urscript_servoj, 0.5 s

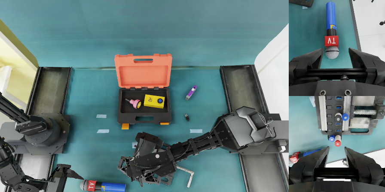R joints 19 34 -30 0 87 129, -170 19 133, 1 -2 -100, -33 -94 2, 34. L joints -73 -9 56 64 42 -118, -229 266 77, -10 -66 -75, -99 12 3, 60. Camera -202 -7 873, 42 1 -91, 0 -100 -2
servoj([0.3343, 0.5969, -0.5242, 0.0077, 1.5182, 2.2462]) # right
rq_move(142) # right
servoj([-1.2784, -0.1528, 0.9763, 1.1153, 0.7400, -2.0511]) # left
rq_move(55) # left

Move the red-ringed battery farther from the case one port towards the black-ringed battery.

servoj([0.3342, 0.5951, -0.5234, 0.0079, 1.5197, 2.2488]) # right
rq_move(141) # right
servoj([-1.2179, -0.1593, 0.9476, 1.0279, 0.7509, -1.9270]) # left
rq_move(50) # left
